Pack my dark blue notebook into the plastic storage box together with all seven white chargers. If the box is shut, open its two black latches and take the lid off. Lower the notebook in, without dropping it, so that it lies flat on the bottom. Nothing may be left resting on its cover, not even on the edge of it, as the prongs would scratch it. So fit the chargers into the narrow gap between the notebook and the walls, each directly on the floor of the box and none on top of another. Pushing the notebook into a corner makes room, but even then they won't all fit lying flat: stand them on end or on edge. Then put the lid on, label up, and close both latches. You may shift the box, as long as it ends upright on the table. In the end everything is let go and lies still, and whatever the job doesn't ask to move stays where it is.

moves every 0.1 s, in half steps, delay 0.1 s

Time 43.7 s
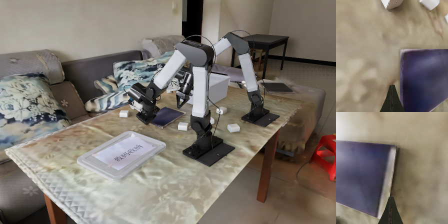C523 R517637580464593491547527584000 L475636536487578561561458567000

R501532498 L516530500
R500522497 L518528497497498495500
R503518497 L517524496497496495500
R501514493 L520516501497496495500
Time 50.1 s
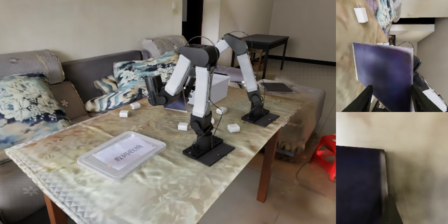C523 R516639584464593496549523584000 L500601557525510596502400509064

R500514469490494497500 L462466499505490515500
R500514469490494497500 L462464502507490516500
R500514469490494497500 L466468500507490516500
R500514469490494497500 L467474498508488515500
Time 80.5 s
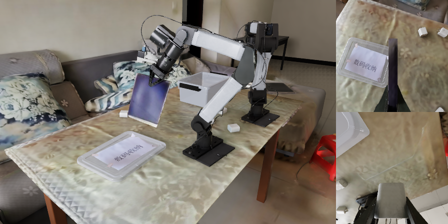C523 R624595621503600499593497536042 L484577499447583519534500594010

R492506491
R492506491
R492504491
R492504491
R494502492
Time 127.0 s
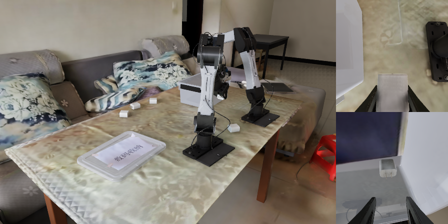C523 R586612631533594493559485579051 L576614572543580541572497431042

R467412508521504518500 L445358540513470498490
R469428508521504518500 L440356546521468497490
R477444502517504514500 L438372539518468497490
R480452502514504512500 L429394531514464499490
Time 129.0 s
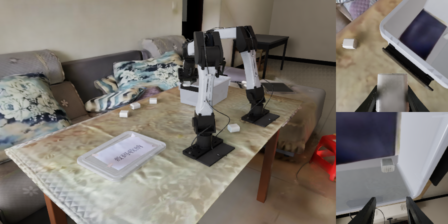C523 R583603632529596499561483578051 L525604582495580560600500510042

R489472501509502508500 L451552490504474501490
R489472501509502508500 L458540493504480501490
R489472501509502508500 L464552493502482501490
R489472501508502509500 L468564494502486501490
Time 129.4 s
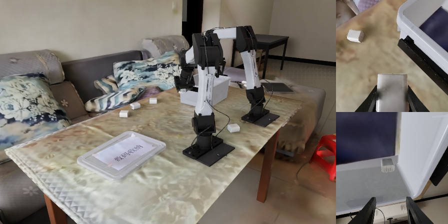C523 R583603632529596499561483578051 L520612582489578561598500519042

R489472501508502509500 L470578492499486502490
R490474499508502506500 L474558491497488500490
R493480499506502505500 L478556495499490502490
R493482499506500505500 L479552500503492503490
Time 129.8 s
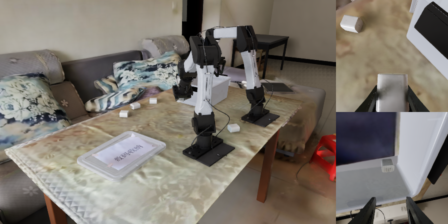C523 R582602632528596500561482577051 L518624581486579560597500522042

R494482500506500505500 L481552497502492501490
R494482500505500504500 L484552491497494500490
R494484500503500505500 L484538497
R494484500503500505500 L484530500
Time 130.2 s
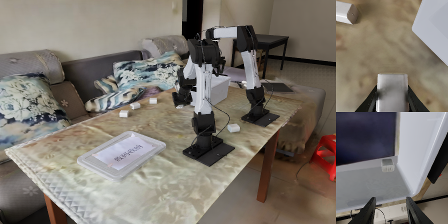C523 R582602632528596500561482577051 L517634580486579560597500523042

R494484500503500505500 L487526500
R493484502505500504500 L487522500
R493484502505500504500 L487516500
R494484500505500504500 L487508500
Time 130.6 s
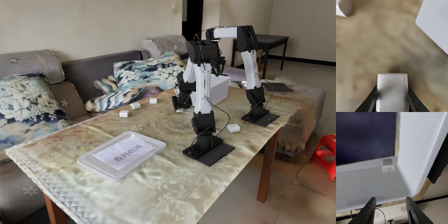C523 R582602632527596500561482577051 L517638580486579560597500523042

R494484500505500504500 L486506498
R494486500505500504500 L486508498
R494486500503500505500 L487508497
R493484499503500505500 L488508495
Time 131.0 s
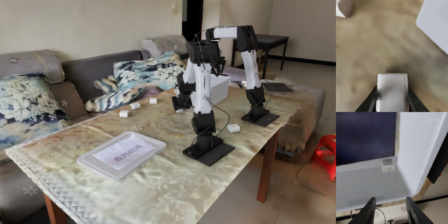C523 R582602632527596500561482577051 L517638581486578561597500523042

R494490498502500504500 L487504500
R497494497502500501500 L485500503502494501490
R498498496500500500500 L485496505
R498498496 L485498505
R498498496 L485498505
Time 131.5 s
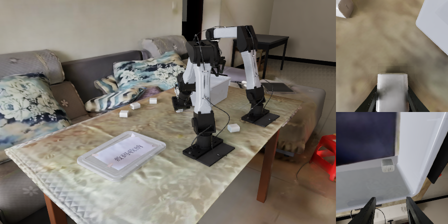C523 R582602632527596501561482577051 L517638581486578561597499524042

R497498495 L485498505
R497498495 L485498505
R498498496 L485498505
R498498496 L486498504
R498498496 L487498502
R498498496 L490498502
R498498496 L492498503
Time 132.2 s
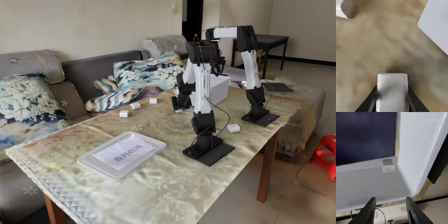C523 R582602632527596501561482577051 L516638581485578561597499525042

R498498496 L493498502
L493498502
L493498502
L493498502
L493498502
L493498502
L493496502
L494498500
L496498502
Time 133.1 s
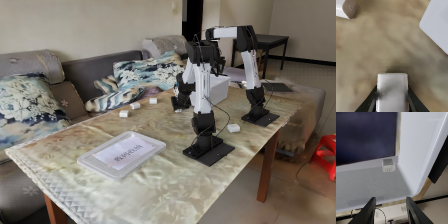C523 R582602632527596500561482577051 L516638581484577561597500526042

L497496500
L497498500
L499498502
L497498500
hold
L499498502
L499498502
L497498500
L497496500502500501525
L497498500500500500525
L499496502500502500515
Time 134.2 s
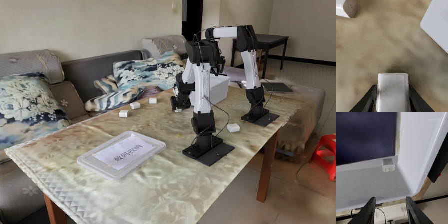C523 R582601632527596501561482577051 L515638581483578561596500527065

L503496503
L505496504
L505496504
L505494504
L505492504
L502470510504502501500
L501446517507502501500
L501424517509502502500
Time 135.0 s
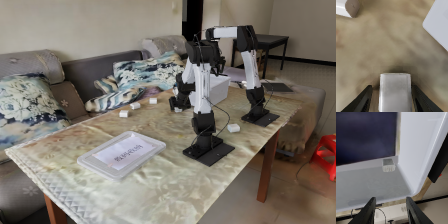C523 R582601632527596501561482577051 L515638581484579559596500527065

L501400517512502502500
L494368529514496502500
L488348539516490500500
L471352559514478499500
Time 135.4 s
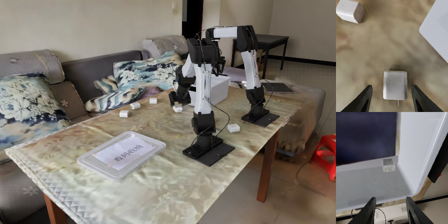C523 R582601632527596501561482577051 L514627582483581556596500529065

L462362570510466498500
L452386575508456497507
L448418574504450495507
L448446564501448496500
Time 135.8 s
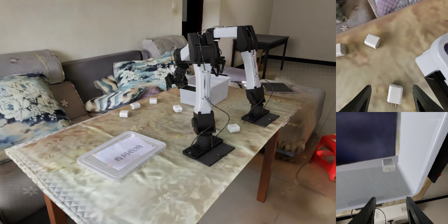C523 R582601632527596501561482577051 L507609594473581552588499547071

L448452561503446497500
L449456557507446498500
L450458555510444501500
L451470548509444502500
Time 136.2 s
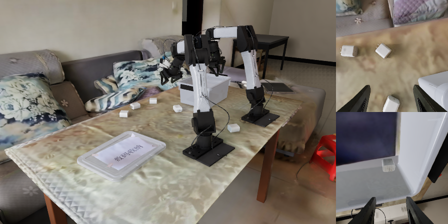C523 R582601632527596501561482577051 L498605603462583540573500569071

L452480543509444505500
L456496536512444508500
L457506532512444510500
L461528524512446510500
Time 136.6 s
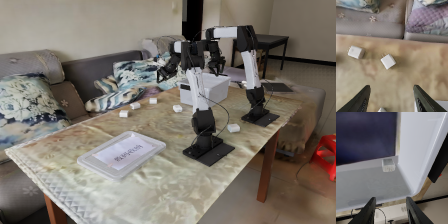C523 R582601632527596501561482577051 L490606610450582528550501586071

L463544521512448513500
L475556508509460511500
L486552501506472508500
L494540500505482507500
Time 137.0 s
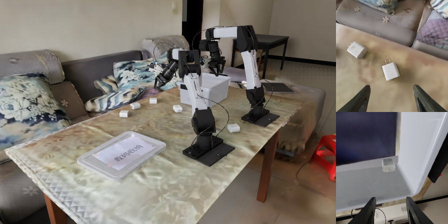C523 R582601632527596501561482577051 L485616612441578519530500595071

L500526497500490506500
L503532497
L503536497
L504532498
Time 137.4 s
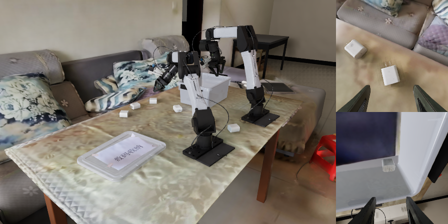C523 R582601632527596501561482577051 L483619613438577518526498597071

L503530497
L501526498
L500528497
L500528494
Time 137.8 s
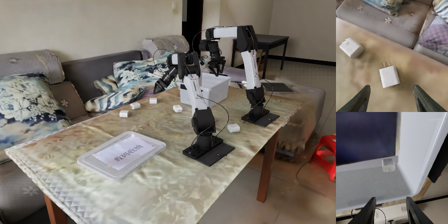C523 R582601632527596501561482577051 L483622613438577518526498597071

L498530493
L495528493
L497524495
L501518493
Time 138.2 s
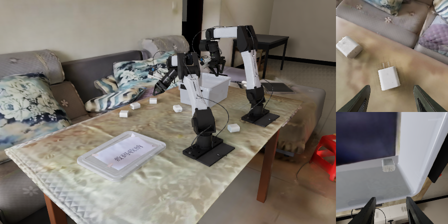C523 R582601632527596501561482577051 L482625613438577518525498597071

L502514494
L504510495
L504510495
L504510495
L504510495
L504510495
L504510495
L504510495
L504510495
